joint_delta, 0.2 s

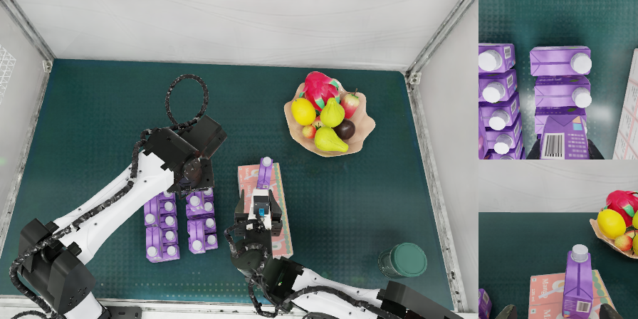R joints 63 85 29 35 60 19, 279 -66 150, 98 3 -18, 3 -100 -1, 57. L joints -37 106 94 -71 -4 -46, 307 81 135, 14 -1 -99, 16 -99 3, 29. Camera 40 -20 907, 39 0 -92, 3 -100 2

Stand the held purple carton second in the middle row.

R493525491512517507501 L495512464519489501495
